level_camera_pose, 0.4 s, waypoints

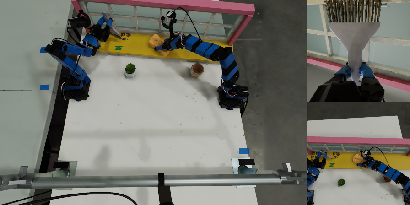R 52 615 514, -53 68 50, 68 0 73, 45. L -191 513 547, 45 -13 88, -89 0 45, 19. Camera 668, 2 94 33, 100 -2 0
R513654378447568550568500573045 L452628387545487588411500545019

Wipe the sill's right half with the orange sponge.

R513650375447570548567500574034 L452628387545487588411500545000
